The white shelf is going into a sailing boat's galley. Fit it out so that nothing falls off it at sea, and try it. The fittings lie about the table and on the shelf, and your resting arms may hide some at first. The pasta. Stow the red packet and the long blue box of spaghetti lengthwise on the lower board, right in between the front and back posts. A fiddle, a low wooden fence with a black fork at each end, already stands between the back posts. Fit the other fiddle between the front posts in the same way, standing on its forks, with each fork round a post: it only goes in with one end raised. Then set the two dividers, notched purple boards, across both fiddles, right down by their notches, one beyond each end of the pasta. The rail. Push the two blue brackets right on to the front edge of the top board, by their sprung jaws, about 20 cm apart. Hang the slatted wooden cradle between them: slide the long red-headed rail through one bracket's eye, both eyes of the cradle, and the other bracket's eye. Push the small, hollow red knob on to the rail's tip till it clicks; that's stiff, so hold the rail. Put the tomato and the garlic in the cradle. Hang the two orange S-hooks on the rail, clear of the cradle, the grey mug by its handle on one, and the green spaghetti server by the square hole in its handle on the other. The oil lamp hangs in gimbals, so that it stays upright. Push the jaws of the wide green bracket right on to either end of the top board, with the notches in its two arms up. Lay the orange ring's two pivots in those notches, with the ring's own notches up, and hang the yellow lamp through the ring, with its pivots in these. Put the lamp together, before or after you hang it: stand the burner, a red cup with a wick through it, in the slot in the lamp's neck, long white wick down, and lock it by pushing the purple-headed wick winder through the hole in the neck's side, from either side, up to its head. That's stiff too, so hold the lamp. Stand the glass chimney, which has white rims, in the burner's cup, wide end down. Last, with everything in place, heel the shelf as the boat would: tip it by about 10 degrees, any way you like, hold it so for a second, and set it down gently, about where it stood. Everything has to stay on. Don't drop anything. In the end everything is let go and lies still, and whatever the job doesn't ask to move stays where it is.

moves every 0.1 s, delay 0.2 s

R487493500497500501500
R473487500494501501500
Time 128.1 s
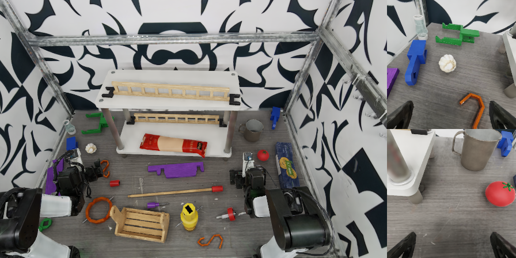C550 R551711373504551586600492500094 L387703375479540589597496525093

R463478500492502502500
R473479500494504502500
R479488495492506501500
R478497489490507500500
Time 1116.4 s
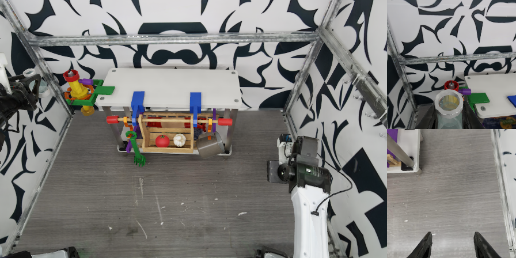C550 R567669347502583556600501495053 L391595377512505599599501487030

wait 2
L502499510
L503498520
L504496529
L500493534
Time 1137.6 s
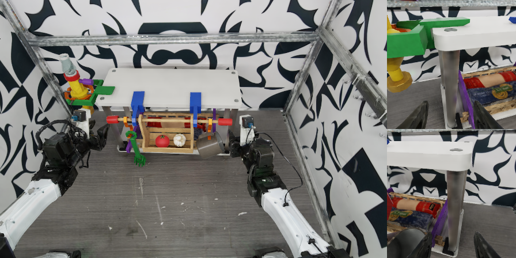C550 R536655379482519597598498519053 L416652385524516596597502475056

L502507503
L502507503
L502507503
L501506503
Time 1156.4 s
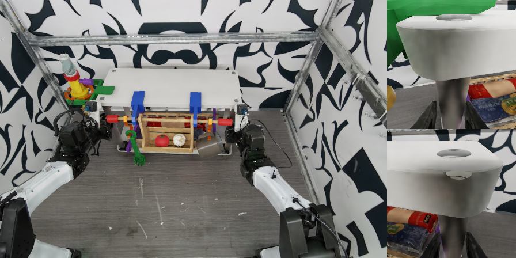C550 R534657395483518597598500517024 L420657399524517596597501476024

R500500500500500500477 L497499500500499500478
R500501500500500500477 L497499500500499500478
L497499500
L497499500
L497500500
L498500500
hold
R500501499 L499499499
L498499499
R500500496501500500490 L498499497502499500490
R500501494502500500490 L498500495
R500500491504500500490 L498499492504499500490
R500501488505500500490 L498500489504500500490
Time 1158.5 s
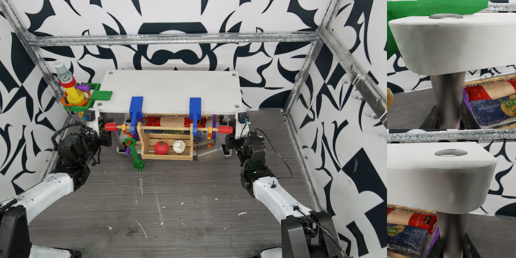C550 R534656389483507598598499518024 L420656392523505597597503477024

R500503486504501498490 L500502488503501500490
R500503487504501498490 L500502489503501501490
R500503487504501498490 L500502490503501501490
R500503488503501499490 L500502491
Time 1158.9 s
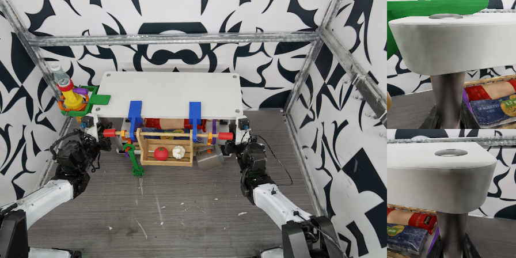C550 R533657385483502598598497517024 L420656389523501597597504477024

R500503489503501499490 L500502491502501501490
R500503489503501499490 L500502491502501501490
R500503489503501498490 L500503492
R500503490 L500502493
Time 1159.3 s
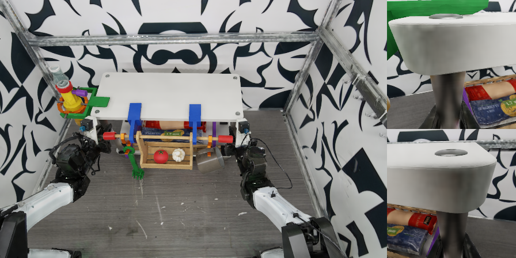C550 R533657384483499599598497517024 L420657387523498597597505478024

R500503492 L500502495
R500503493 L500502496
R500503493 L500502496
R500503493 L501502496
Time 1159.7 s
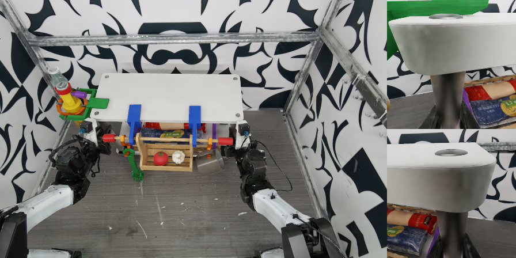C550 R533657383483498599598497517024 L419657386523497597597505478024

R500503494 L501502496
R500503494 L500502497
R500503495 L500502497
R500503495 L501502497
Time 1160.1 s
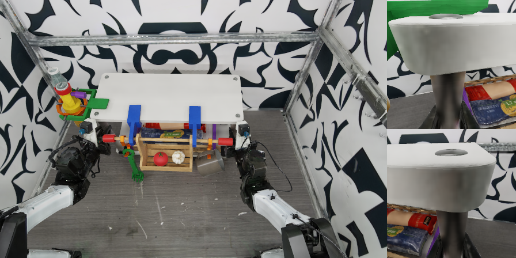C550 R533657382483497599599497517024 L419657386523496597597505478024

R500503495 L500502497
R500503495 L500502497
R500503495 L501502497
R500503495 L501502497
R500503495 L501502497
R500503496 L500502498
R500503497 L500502498
R500503498 L500502498
R500503498 L501502498
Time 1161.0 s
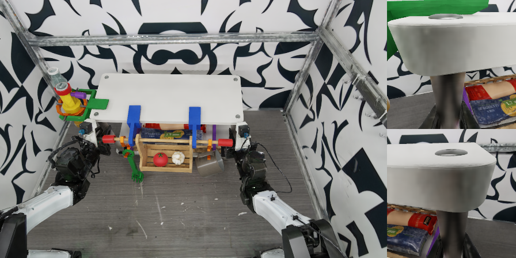C550 R533657382484497599599496516024 L419657386523496597597505478024

R500503498 L501502498
R500503498 L501502498
R500503498 L500502498
R500503498 L500502498
R500503498 L501502498
R500503498 L501502498
R500503498 L501502498
R500503499 L500502499
R500503499 L500502499
R500503499 L501502499
R500503500 L501502499
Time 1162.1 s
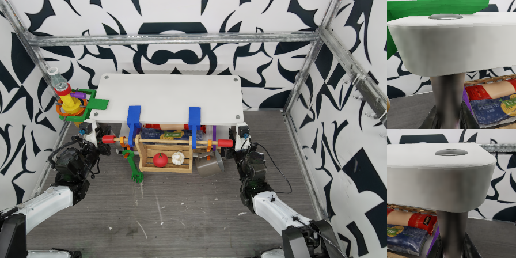C550 R533657381484496599599496516024 L419657386523496597597505477024

R500503500
R500503500
R500503500
R500503500
R500503500
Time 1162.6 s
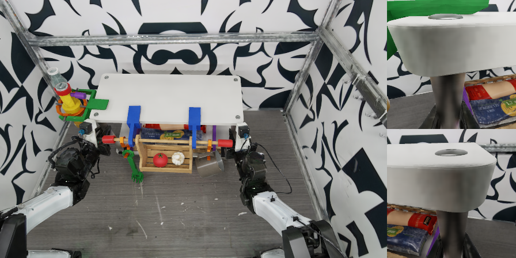C550 R533657381484496599599496516024 L419657385523496597597505477024

R500502500
R500502500
R500502500
R500502500
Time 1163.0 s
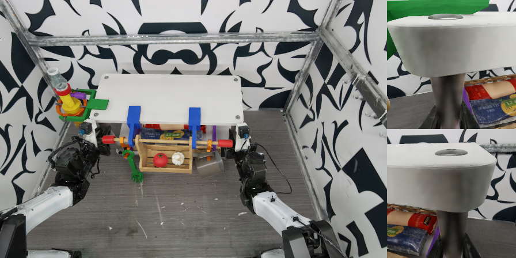C550 R533657381484496599599496516024 L419657385523496597597505477024

R500502500
R500502501
R501502501 L500501501
R501502502498500499490 L500501502
R501502503 L500501503
R500502505497499499490 L500501505498500500490
R500501506496499499490 L500500506
R499501508496499499490 L500500508497500500490
R499501510495499499490 L500500509496500500490
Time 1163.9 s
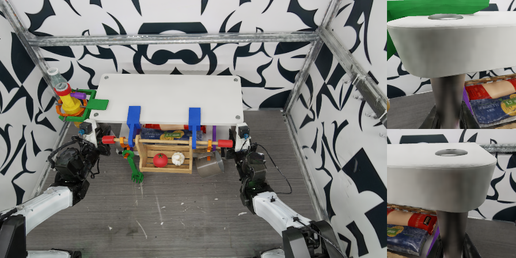C550 R533657381484497599599496516024 L419657386523497597597505477024

R499501511495499499490 L500500510496500500490
R499501512495499499490 L500500511496500500490
R500501513495499499490 L500500512496500500490
R499501514495499499490 L500500513496500500490
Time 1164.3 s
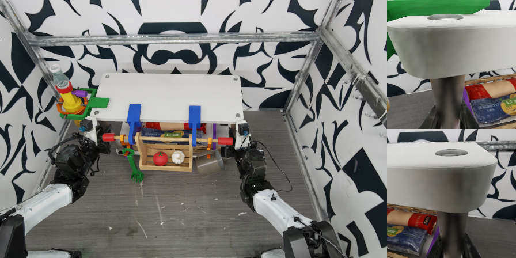C550 R533657383484500599599497516024 L419657387523501597597505477024

R499501514495499499490 L500500514496500500490
R499501514495499499490 L500500514496500500490
R499501514495499499490 L500500514496500500490
R499501515495499499490 L500500514496500500490
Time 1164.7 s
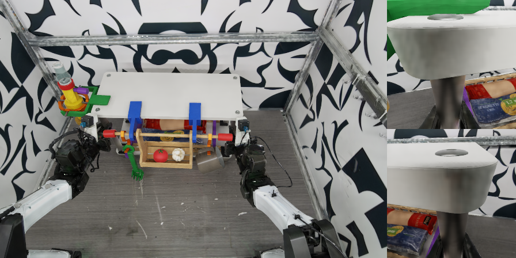C550 R533656385484504599599498516024 L420656389523505597597504477024

R499501514495499499490 L500500514496500500490
R499501514495499499490 L500500514497501500490
R499501514495499499490 L500500514497501500490
R499501514495499499490 L500500513497500500490
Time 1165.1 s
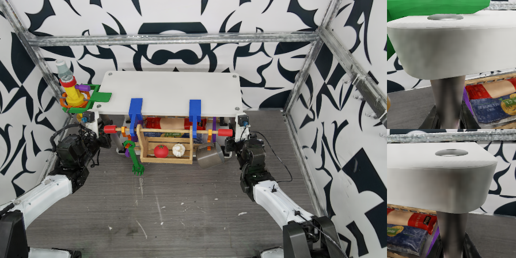C550 R533656388484509598599499516024 L420656392522509597597503477024

R499501513496499499490 L500500513497500500490
R499502512496499499490 L500501512
R499502512496499499490 L500500511498500500490
R499501511497499499490 L500500511
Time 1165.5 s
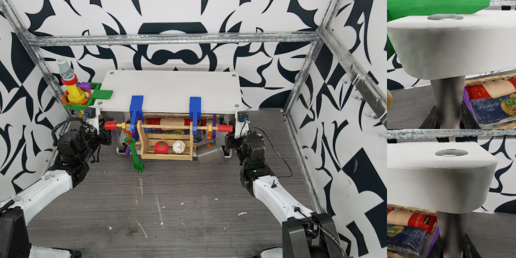C550 R534656390484512598599499516024 L420656394522513597597502477024

R499501511497499499490 L500500511498500500490
R499502510497499499490 L500500510
R499501509 L500500509
R499501508 L500500508
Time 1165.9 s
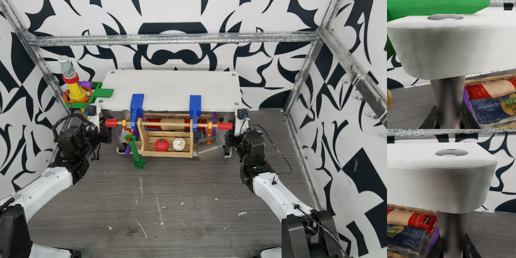C550 R534657392484515598599500516024 L420657396522516596597502477024

R499501507 L500500507
R499501507 L500500507
R499501507 L500500507
R499501507 L500500507
